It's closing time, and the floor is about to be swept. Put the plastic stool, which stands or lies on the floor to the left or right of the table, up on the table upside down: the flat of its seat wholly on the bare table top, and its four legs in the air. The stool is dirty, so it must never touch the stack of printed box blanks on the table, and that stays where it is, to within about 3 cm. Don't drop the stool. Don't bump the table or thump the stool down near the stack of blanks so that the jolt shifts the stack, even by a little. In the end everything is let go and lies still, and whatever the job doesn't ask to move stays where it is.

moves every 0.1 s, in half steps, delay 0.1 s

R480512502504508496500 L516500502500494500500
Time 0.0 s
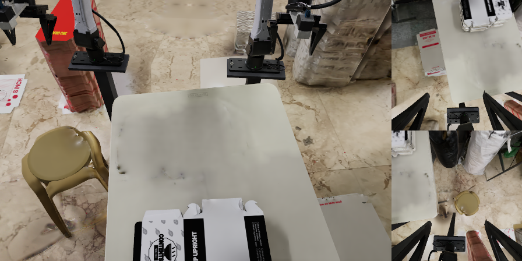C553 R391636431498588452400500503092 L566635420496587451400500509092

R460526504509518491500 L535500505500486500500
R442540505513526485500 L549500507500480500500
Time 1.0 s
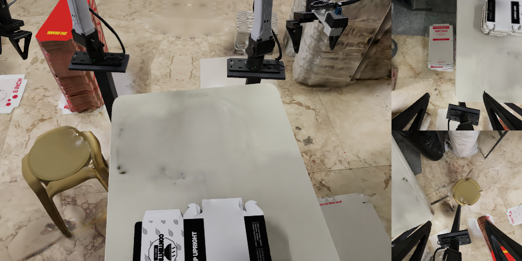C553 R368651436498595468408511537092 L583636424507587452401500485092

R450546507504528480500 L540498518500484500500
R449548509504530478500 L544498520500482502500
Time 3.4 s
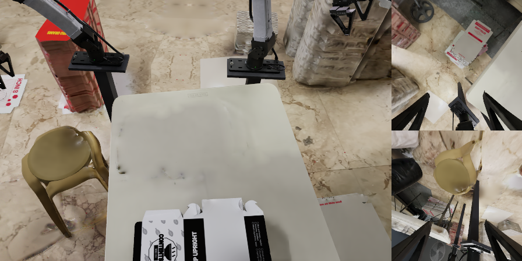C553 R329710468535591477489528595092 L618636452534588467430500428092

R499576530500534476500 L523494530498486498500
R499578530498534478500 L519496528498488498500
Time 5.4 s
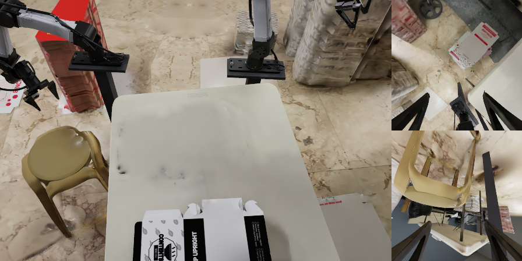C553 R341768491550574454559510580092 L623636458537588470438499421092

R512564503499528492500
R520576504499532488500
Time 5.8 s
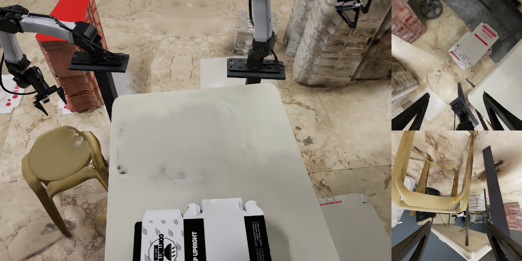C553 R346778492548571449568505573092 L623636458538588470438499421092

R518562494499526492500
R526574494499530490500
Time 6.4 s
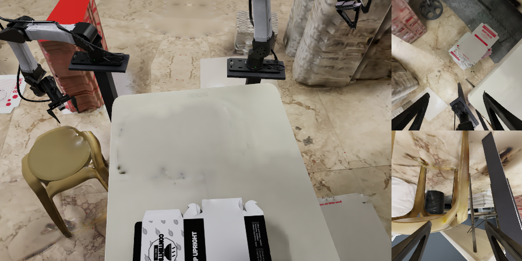C553 R354793491547568443578498562092 L623636458538588470438499421092

R523546486497522490500
R513532489497518494500
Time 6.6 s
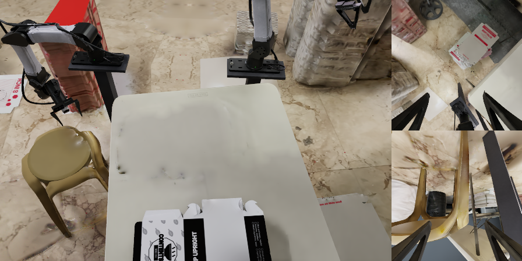C553 R357797491546566441581496559092 L623636458538588470438499421092

R505526489498514496500
R501522490496514498500
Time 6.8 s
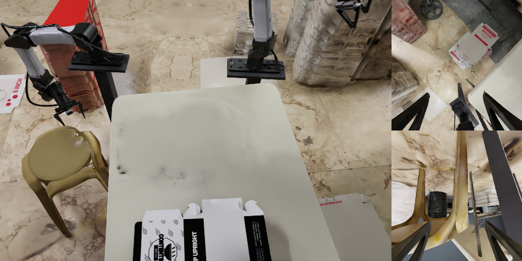C553 R359799490546565440582494557092 L623636458538588470438499421092

R503522490496514498500
R505520489496512496500
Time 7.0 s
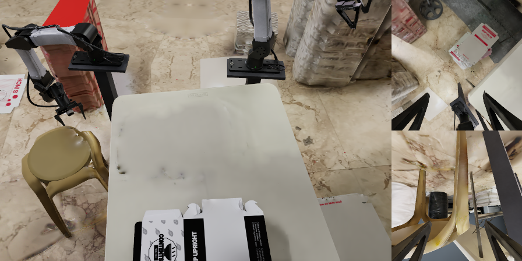C553 R360801489545565439583494555092 L623636458538588470438499421092

R505520489498512496500
R501518490498512498500
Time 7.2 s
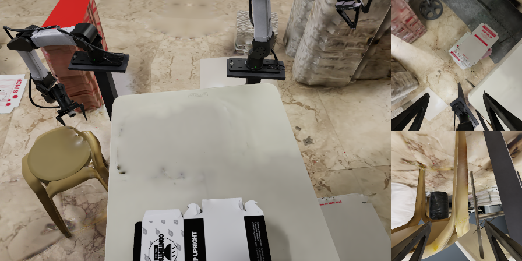C553 R361802489545564438584494554092 L623636458538588470438499421092

R503516490498512496500
R503516490496510498500
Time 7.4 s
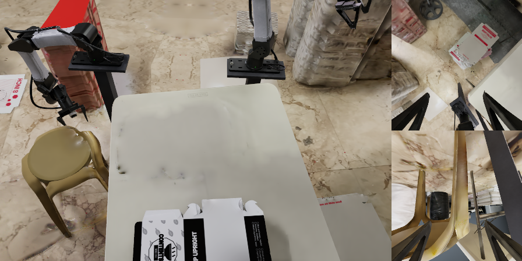C553 R362804488545564437584493553092 L623636458538588470438499421092

R499512492498510498500
R497506494498508498500
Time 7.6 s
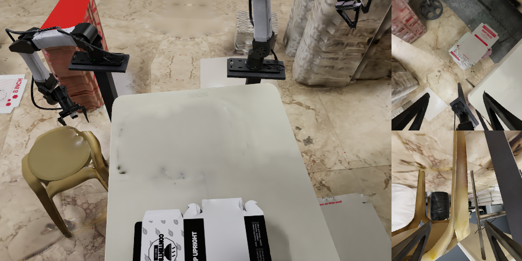C553 R362804488545563437585493553092 L623636458538588470438499421092

R491504495498508500500
R491504495498508500500
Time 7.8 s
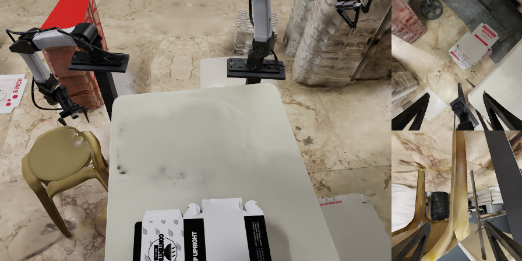C553 R363805488545563437585492552092 L623636458538588470438499421092

R493504495498508500500
R493504495498506500500
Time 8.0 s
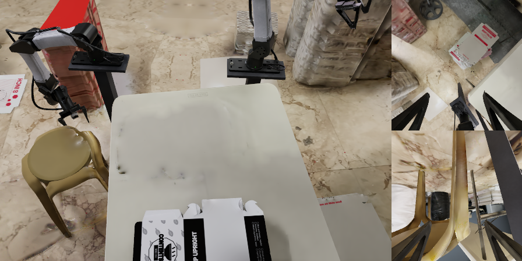C553 R362805488544563437585492552092 L623636458538588470438499421092

R496504496
R498502498
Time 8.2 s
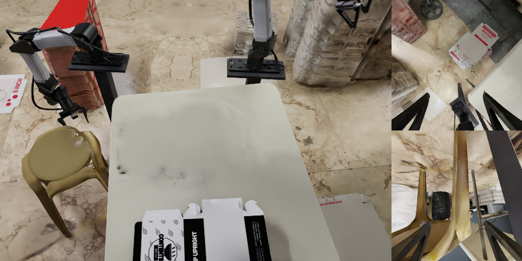C553 R362805488544563436586492551092 L623636458538588470438499421092

hold
hold
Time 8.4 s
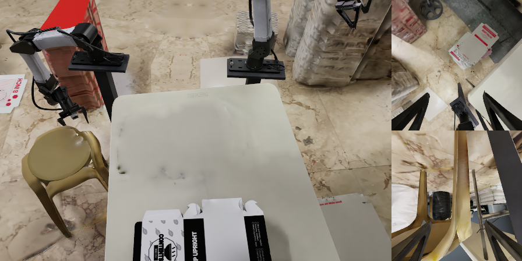C553 R362805487543563435586492550092 L623636458538588470438499421092

hold
hold
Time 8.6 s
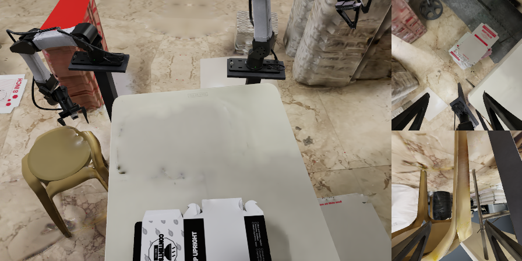C553 R362805487543563435586493550092 L623636458538588470438499421092

R518510482498500502500
R533520467
R537512466
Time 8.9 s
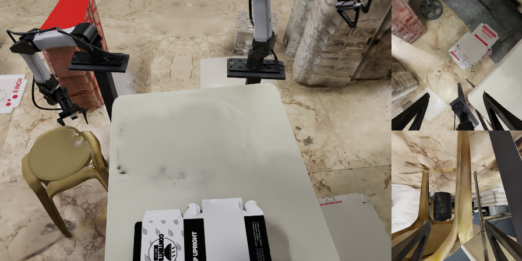C553 R360807487540565435587496549092 L623636458538588470438499421092

R550506459497500492500
R543506462497502494500
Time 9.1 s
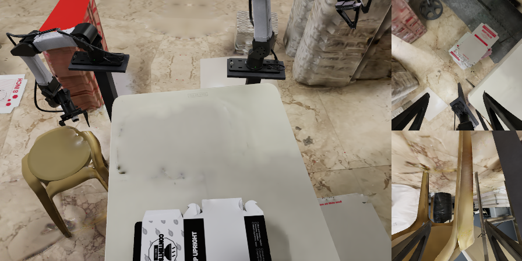C553 R363809485539565435587497549092 L623636458538588470438499421092

R537504462
R537502466497502494500
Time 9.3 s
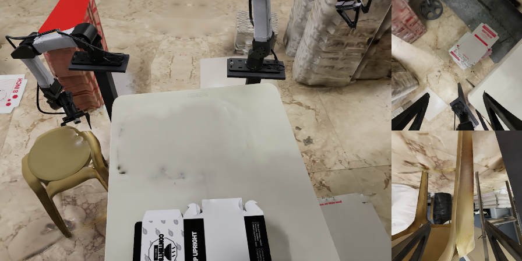C553 R365810482538565434587497548092 L623636458538588470438499421092

R530498475497500494500
R526496477497500492500
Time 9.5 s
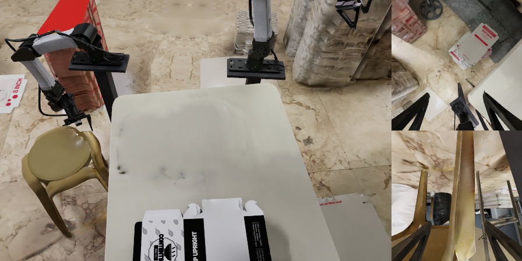C553 R367811480538565434588497548092 L623636458538588470438499421092

R522498480
R522500478
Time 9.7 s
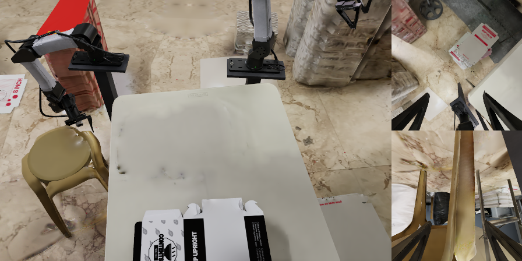C553 R368811479538564434588497548092 L623636458538588470438499421092

R524500478
R524498478
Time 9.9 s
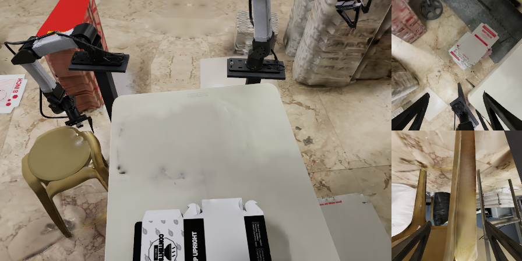C553 R368812478538564433588497548092 L623636458538588470438499421092

R526496479
R523496486499500494460
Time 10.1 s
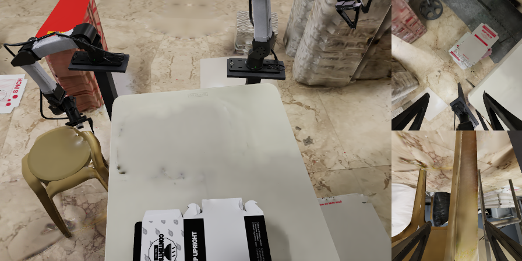C553 R369812476538564433588497548092 L623636458538588470438499421092

R521494490499498494460
R517494492500498496460
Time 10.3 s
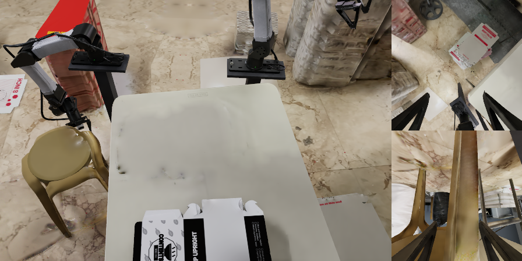C553 R369812476538564433588497547062 L623636458538588470438499421092

R518494494500498496460
R509494493500498498460
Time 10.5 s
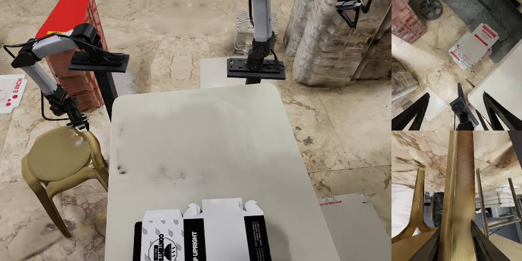C553 R371812476539564434588495548038 L623636458538588470438499421092

R503494492498498500468
R503492492498498498468
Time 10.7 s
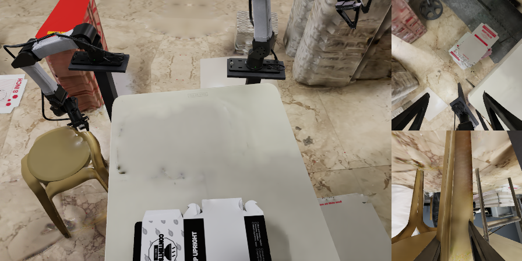C553 R371812476539564434588495548034 L623636458538588470438499421092

R505492491498498498468
R503494492
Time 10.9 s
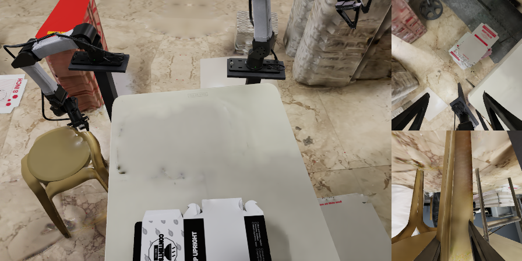C553 R371812476540564434588495548034 L623636458538588470438499421092

R503494494
R502494496
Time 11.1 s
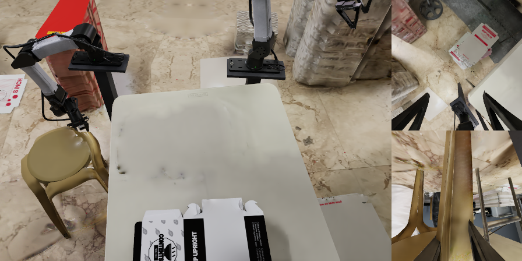C553 R371812475540564434588495548034 L623636458538588470438499421092

R502494496
R502494496
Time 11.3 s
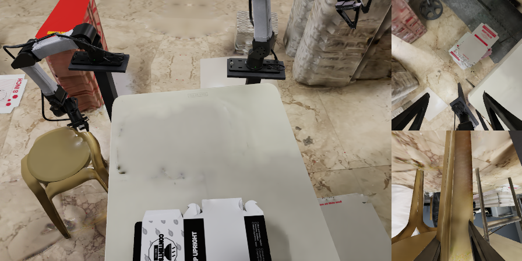C553 R371812475540564434588495548034 L623636458538588470438499421092

R502494498
R502494498
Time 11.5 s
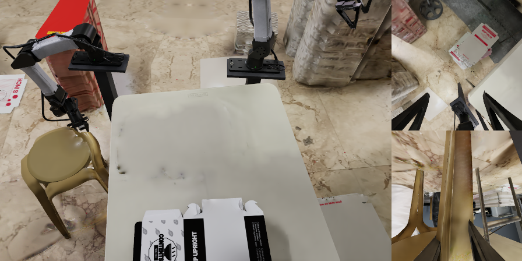C553 R371812475540564434588495548034 L623636458538588470438499421092

R502494500
R502494500
R500494500
R504482496504500504490
R503468492509500505490
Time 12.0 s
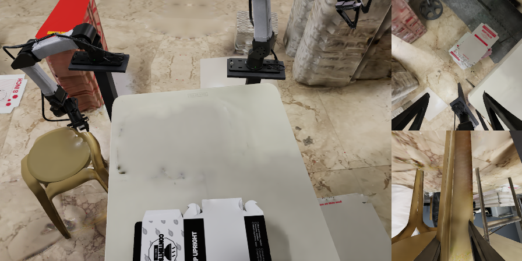C553 R372812475539564434588495547034 L623636458538588470438499421092

R501450488515498509490
R491440487519500512490
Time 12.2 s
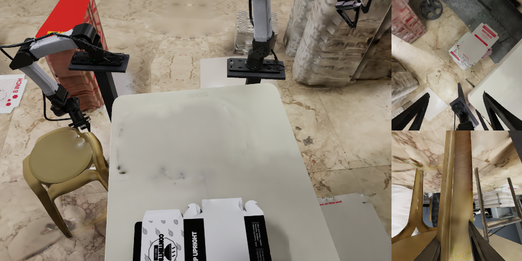C553 R374810474539567436587495548034 L623636458538588470438499421092

R488430481528502515490
R483424473532504519490
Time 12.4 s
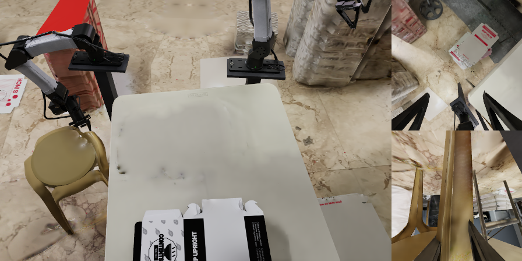C553 R377805473538572442586495551034 L623636458538588470438499421092

R479422468534504521490
R479422464536506521490
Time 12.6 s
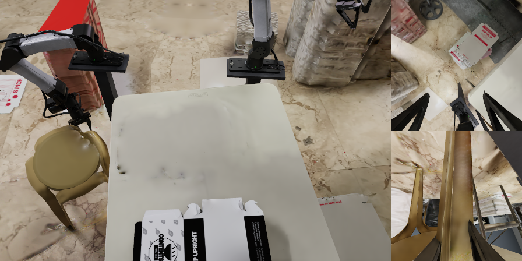C553 R378799471536580452584495554034 L623636458538588470438499421092

R476426462536508523490
R478430458534510523490
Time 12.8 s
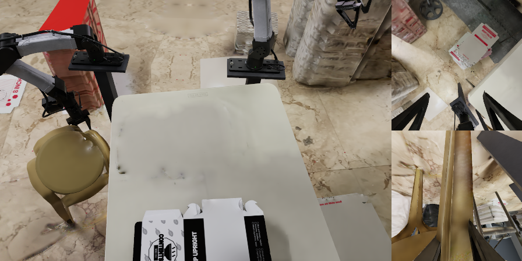C553 R379793470532588463581495558034 L623636458538588470438499421092

R476444454533510527490
R471458450531510531490
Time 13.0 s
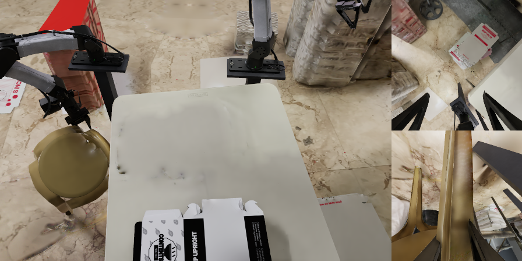C553 R380787468527593476579492561034 L623636458538588470438499421092

R467464447525508534490
R462464441521504536490
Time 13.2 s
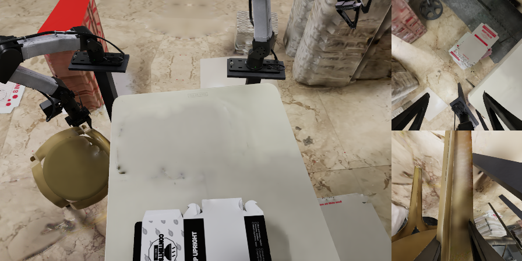C553 R382785467522597489577490563034 L623636458538588470438499421092

R456462436520502540490
R453460426516496543490
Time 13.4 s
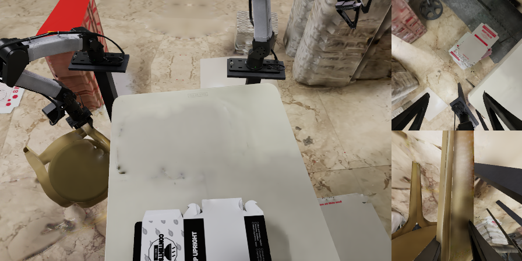C553 R383783467516599501576487564034 L623636458538588470438499421092

R446462419510492547490
R440466413507488550490
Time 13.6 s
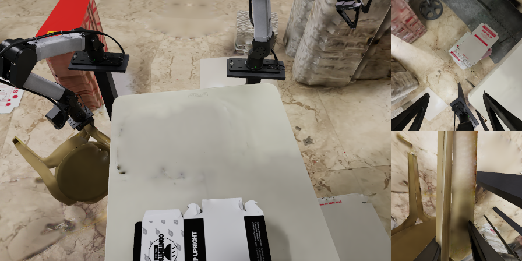C553 R385780467509599512572485568034 L623636458538588470438499421092

R437464406503486552490
R437456404501486556490
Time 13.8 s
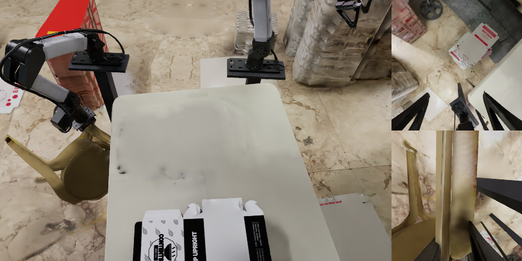C553 R386778466502598520567484572034 L623636458538588470438499421092

R446420401497486557490
R456386400495486557490
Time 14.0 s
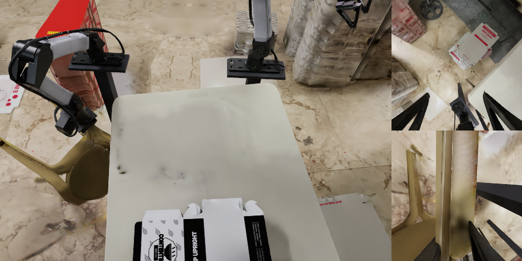C553 R386775464494597526561483577034 L623636458538588470438499421092

R451406402485496550490
R448400394476494546490
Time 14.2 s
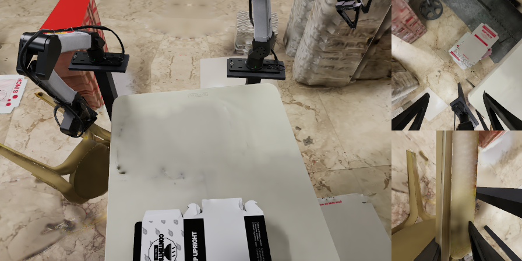C553 R388768461486595529555483582034 L623636458538588470438499421092

R450384400478488544490
R448398413480492542490
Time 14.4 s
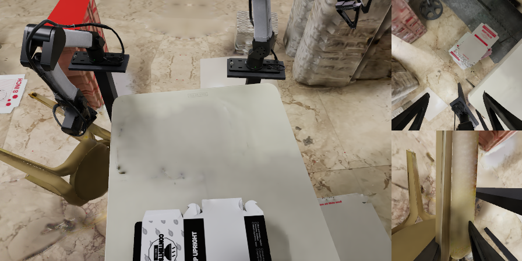C553 R388762458482594528552485584034 L623636458538588470438499421092

R442392401474484539490
R438380393473478535490
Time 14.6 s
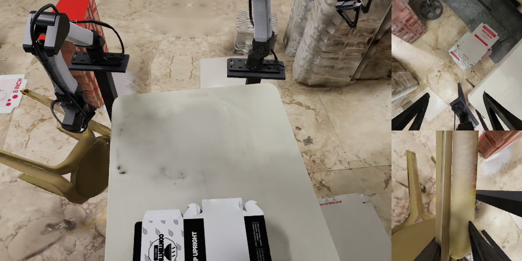C553 R388755456478594527548486587034 L623636458538588470438499421092

R439394403475482534490
R436400398471480533490
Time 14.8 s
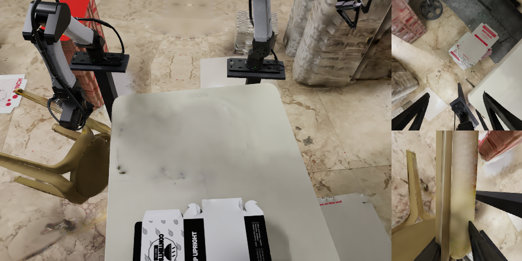C553 R387748454476594526543486589034 L623636458538588470438499421092

R434402398471480531490
R437412406471486531490
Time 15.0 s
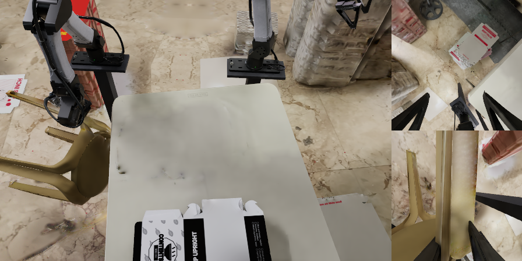C553 R387744452474594523537488592034 L623636458538588470438499421092

R439432409471494531490
R442450417471502529490
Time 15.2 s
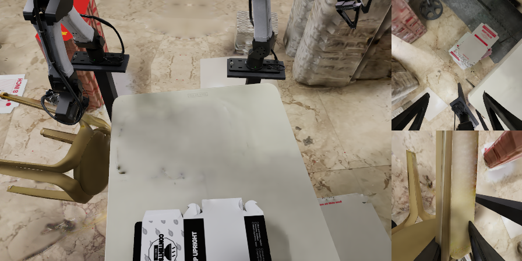C553 R386740451473594521530488594034 L623636458538588470438499421092

R444454421473506529490
R446454421471508529490
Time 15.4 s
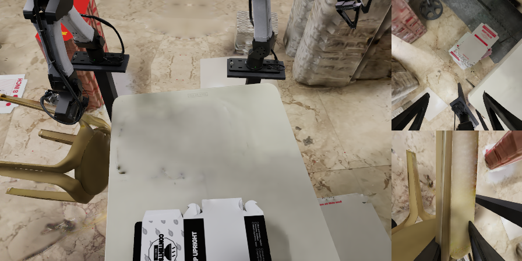C553 R386740450472594521529488595034 L623636458538588470438499421092

R446454421471510529490
R449456424473510529490
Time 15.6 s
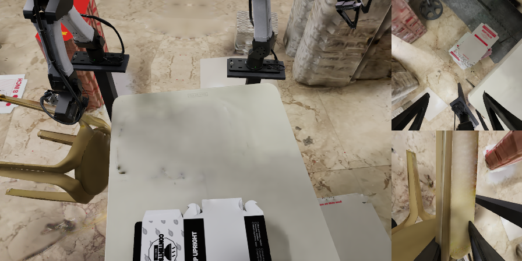C553 R385739449471594519528489595034 L623636458538588470438499421092

R454462436476510524490
R464474461484508520490
